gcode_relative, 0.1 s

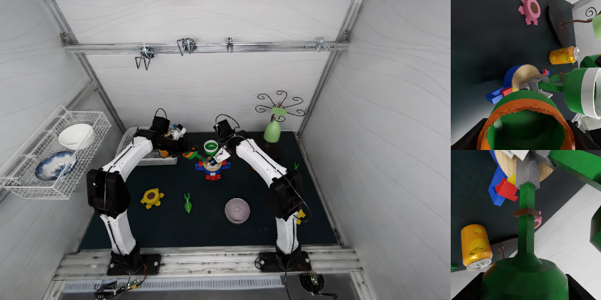R 445 -103 210, 60 -7 -80, 67 59 45, 74. L 440 100 202, 27 -67 -69, -23 -74 63, 75. Camera -135 -60 882, 65 -1 -76, -2 -100 0

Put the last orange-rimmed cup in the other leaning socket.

T1 G91 G1 X-0.2 Y0.3 Z-0.3 A0.0 B0.0 C0.0 S34.2
T2 G91 G1 X0.0 Y0.0 Z0.0 A0.0 B0.0 C0.0 S34.2
